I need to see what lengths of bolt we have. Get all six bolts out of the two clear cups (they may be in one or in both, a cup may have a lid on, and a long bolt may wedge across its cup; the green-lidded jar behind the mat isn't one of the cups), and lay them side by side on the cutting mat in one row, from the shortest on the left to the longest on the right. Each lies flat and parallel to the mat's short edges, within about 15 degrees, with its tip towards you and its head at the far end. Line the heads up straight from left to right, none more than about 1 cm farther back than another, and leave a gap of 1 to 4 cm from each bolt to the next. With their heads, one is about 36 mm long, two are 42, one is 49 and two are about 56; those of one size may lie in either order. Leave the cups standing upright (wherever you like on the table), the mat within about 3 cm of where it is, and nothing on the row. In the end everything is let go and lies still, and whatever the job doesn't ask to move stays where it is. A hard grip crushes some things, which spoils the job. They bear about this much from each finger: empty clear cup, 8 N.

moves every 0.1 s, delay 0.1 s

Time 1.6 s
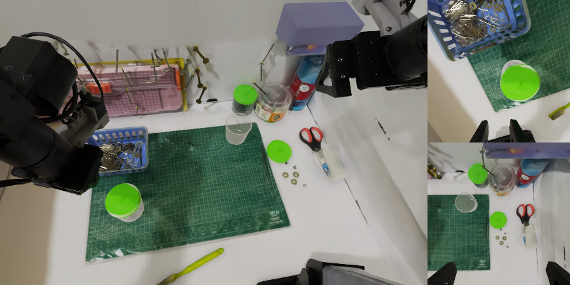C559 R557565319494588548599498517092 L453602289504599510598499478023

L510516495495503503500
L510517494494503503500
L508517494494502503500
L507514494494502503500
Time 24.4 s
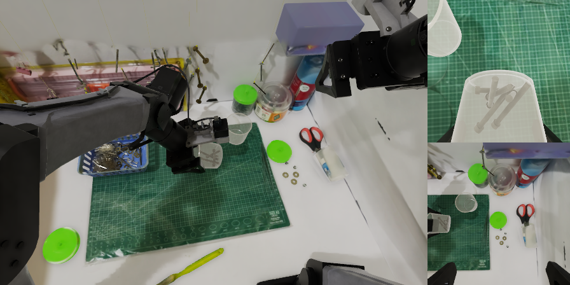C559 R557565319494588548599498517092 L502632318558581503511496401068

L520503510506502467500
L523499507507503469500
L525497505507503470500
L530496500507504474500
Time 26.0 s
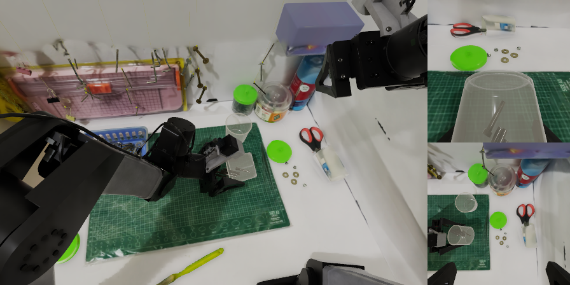C559 R557565319494588548599498517092 L526633310593536510513494401068

L530480487507503488500
L523478490506502495500
L517477492506501501500
L498478495505500509500
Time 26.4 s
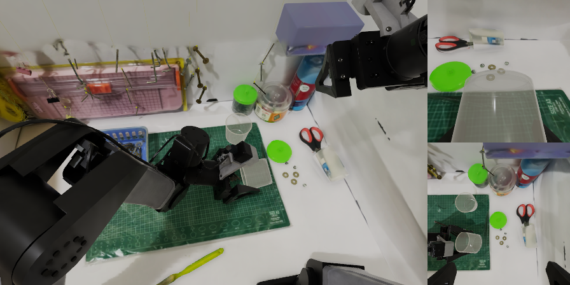C559 R557565319494588548599498517092 L534632304594534507510492401068

L483477496506501514500
L471483496506501518500
L465493494504502522500
L459503494502502524500
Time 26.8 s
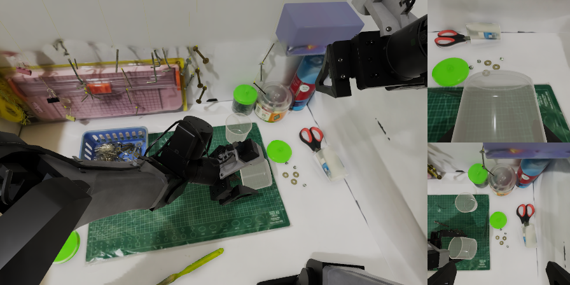C559 R557565319494588548599498517092 L528625302586550508512495401068

L459505493501502525500
L458504492501503525500
L458502491502503525500
L457500492502503525500
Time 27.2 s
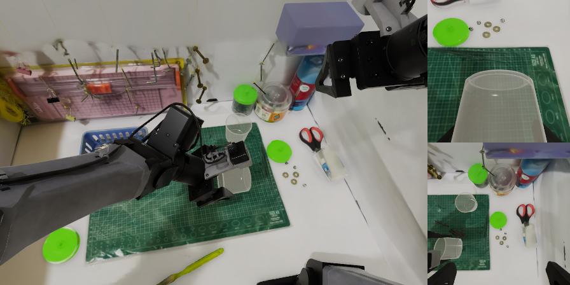C559 R557565319494588548599498517092 L516626299572569506514495401068

L457500493501503525500
L457500494501503525500
L457500495501503525500
L456500495500503525500
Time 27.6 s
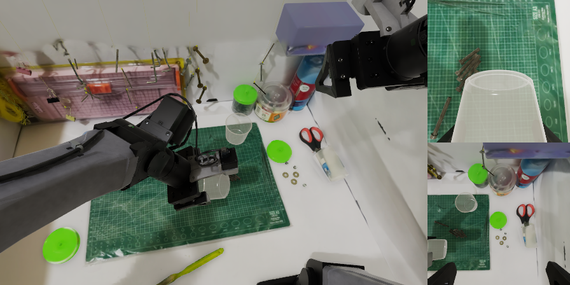C559 R557565319494588548599498517092 L501627296547588503514496401068

L456498495500502525500
L456498496500502525500
L456498496500502526500
L456498497500502526500
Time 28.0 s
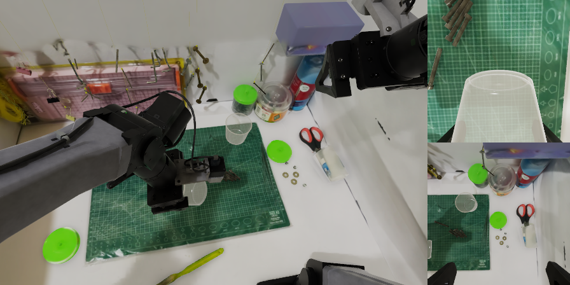C559 R557565319494588548599498517092 L487627292522598499515496401068

L456498497500501526500
L456499497500501525500
L455500497499501525500
L455500498499501526500
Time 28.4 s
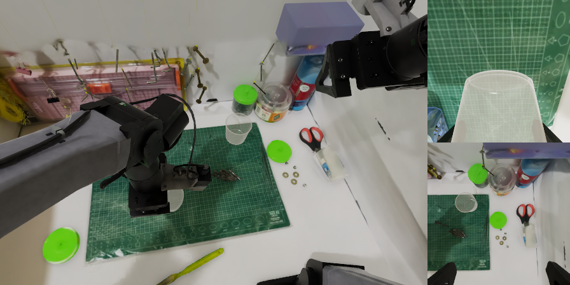C559 R557565319494588548599498517092 L474626289496600497515497401068

L455500498498501526500
L454501498498501527500
L453503497497500528500
L453505496496500529500
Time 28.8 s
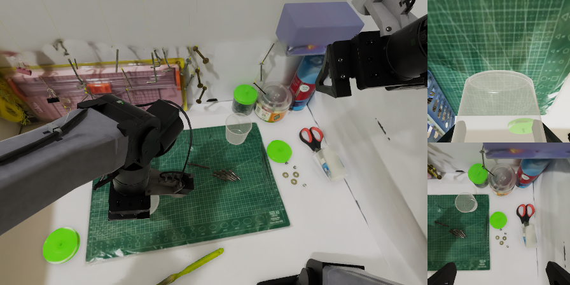C559 R557565319494588548599498517092 L461624288471596496515500401068

L455507494495499528500
L464507494495499522500
L467510493495499519500
L470512492495499518500
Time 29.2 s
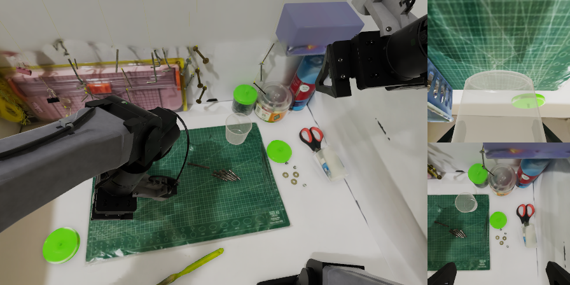C559 R557565319494588548599498517092 L453623287454588495515502401068

L472514491494499517500
L478513492495500513500
L483515493496500510500
L486516494496500508500
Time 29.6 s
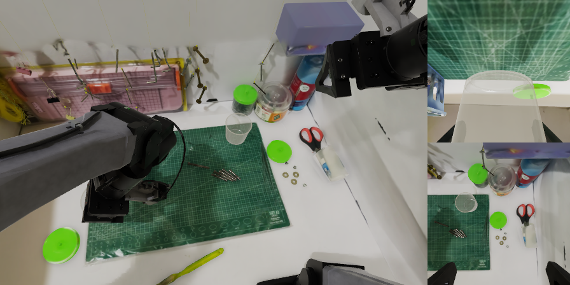C559 R557565319494588548599498517092 L446624286443582492516502401068

L489518495496499507500
L490520496497499506500
L491521497498499506500
L491521498498500505500
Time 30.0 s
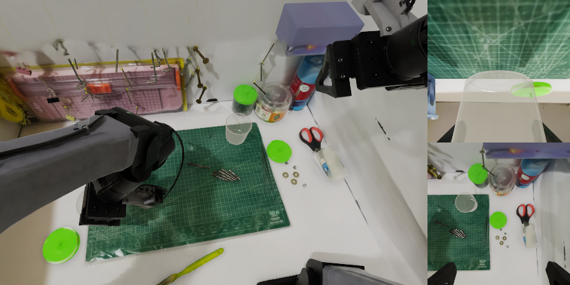C559 R557565319494588548599498517092 L444626285440579490516500401068

L493519500499500504500
L495516501499500503500
L496515501
L496514500
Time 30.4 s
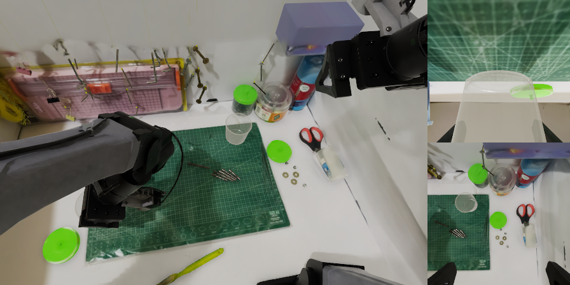C559 R557565319494588548599498517092 L443627284438578490516500401068

L496514500
L496514500
L497512500
L498507501
L499503501
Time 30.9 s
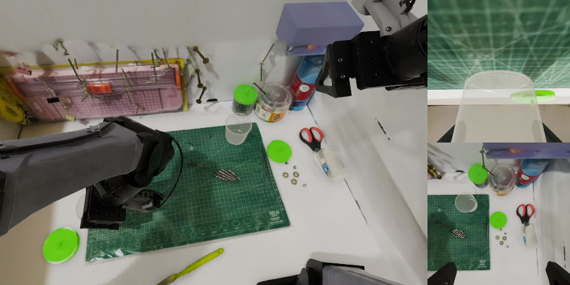C559 R557565319494588548599498517092 L443630284437577489516499401068

hold
hold
hold
L501501500501499500525
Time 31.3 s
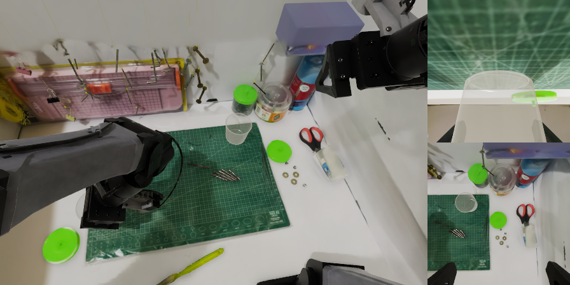C559 R557565319494588548599498517092 L442630284436576489516499401068

L501501500501499500525
L501500500500500500515
hold
L500498498
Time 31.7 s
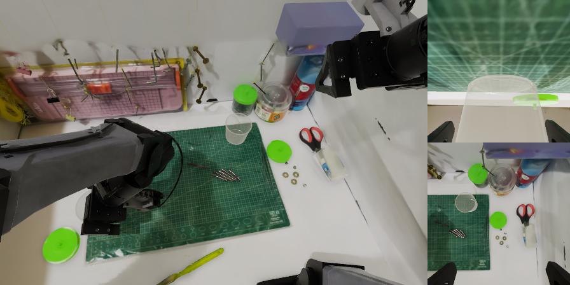C559 R557565319494588548599498517092 L442631285437577490516501401092

L500498498
L500495499
L500492499
L500487499
L500481499
L503463501499501499500
L506446504500501497500
L519449511502503492500
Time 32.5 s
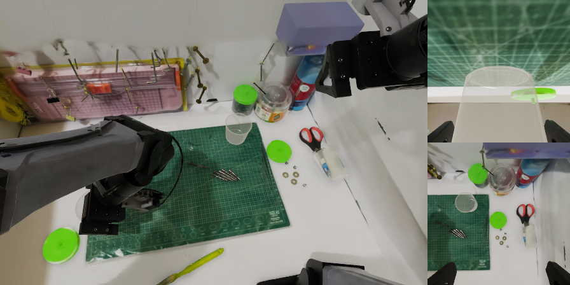C559 R557565319494588548599498517092 L443628285436576489516499401092

L529460513501506488500
L528476508498506489500
L534487509497508487500
L538494512497508485500
